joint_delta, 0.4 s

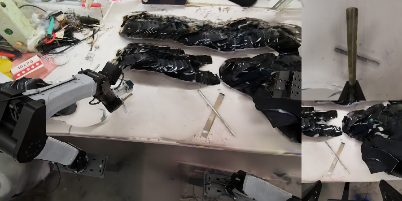R joints -12 76 97 -83 -7 -12, 279 -338 313, 48 2 -88, 4 -100 0, 95. L joints -18 91 51 -45 2 25, 258 214 35, 7 -5 -100, -68 -74 -1, 9. Camera -1 3 733, 40 7 -91, 15 -99 -1

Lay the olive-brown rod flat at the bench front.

L424487558426486325491
